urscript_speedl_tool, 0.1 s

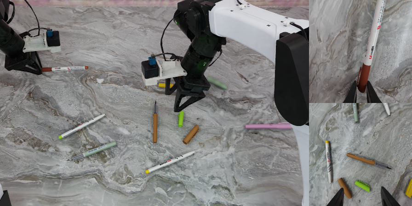R 41 636 422, -40 87 -30, -30 18 94, 55. L -327 688 559, 30 95 4, 19 -2 -98, 14. Camera 724, -1 84 54, 100 1 0

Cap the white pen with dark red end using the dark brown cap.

speedl(in_tool([-0.033, 0.007, 0.012, 0.02, -0.18, -0.64]), a=5) # right
rq_move(104) # right
speedl(in_tool([-0.012, 0.002, 0.040, -0.03, 0.00, -0.03]), a=5) # left
rq_move(255) # left
